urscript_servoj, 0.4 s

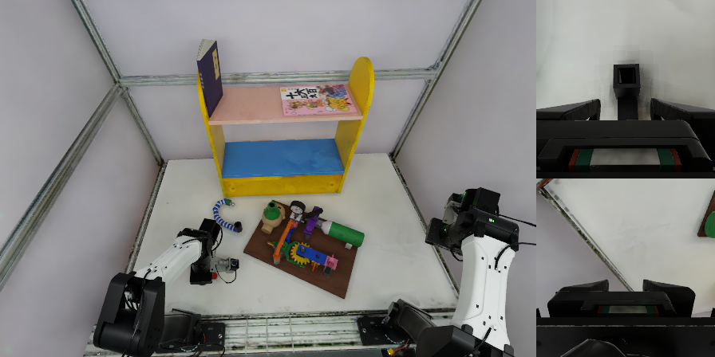R joints -31 61 69 -73 1 -3, 190 -425 220, 35 -24 -91, 49 87 -4, 42. L joints -13 78 40 -56 -9 71, 176 289 34, -3 17 -98, 100 9 -1, 46. Camera -118 62 877, 65 -1 -76, -3 -100 -2
servoj([-0.5408, 1.0624, 1.1977, -1.2746, 0.0195, -0.0610]) # right
rq_move(139) # right
servoj([-0.2312, 1.3693, 0.6909, -0.9749, -0.1515, 1.2465]) # left
rq_move(128) # left

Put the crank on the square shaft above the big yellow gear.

rq_move(137) # right
servoj([-0.2284, 1.3678, 0.6849, -0.9515, -0.1457, 1.2453]) # left
rq_move(127) # left
